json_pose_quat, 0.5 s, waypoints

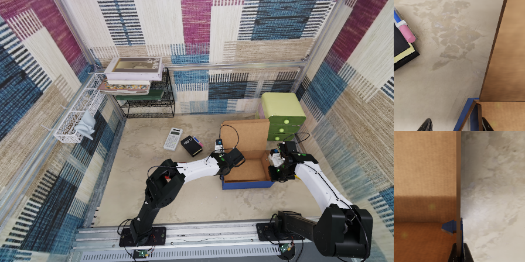R 217 -322 93, 17 1 -99, 1 -100 -1, 5. L 336 -57 79, 66 3 -75, 2 -100 -2, 43. Camera -109 46 883, 63 0 -78, -3 -100 -3
{"right": {"position": [0.217, -0.322, 0.093], "rotation": [0.005, -0.996, -0.004, -0.086], "gripper": 0.005}, "left": {"position": [0.336, -0.057, 0.079], "rotation": [0.014, -0.935, -0.003, -0.355], "gripper": 0.043}}

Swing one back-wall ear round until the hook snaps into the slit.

{"right": {"position": [0.214, -0.322, 0.092], "rotation": [0.005, -0.997, -0.002, -0.081], "gripper": 0.000}, "left": {"position": [0.339, -0.060, 0.091], "rotation": [0.004, -0.932, -0.007, -0.362]}}
